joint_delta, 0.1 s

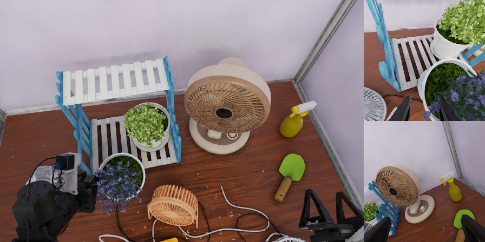R joints 2 10 19 -9 10 25, 234 -325 257, 99 -13 0, -12 -90 -42, 93. L joints -9 81 49 -1 13 -1, 407 199 161, 76 -35 -55, -33 -93 14, 36. Camera 161 12 807, 49 -10 -86, -19 -98 1

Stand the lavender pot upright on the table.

L494514494522493498501
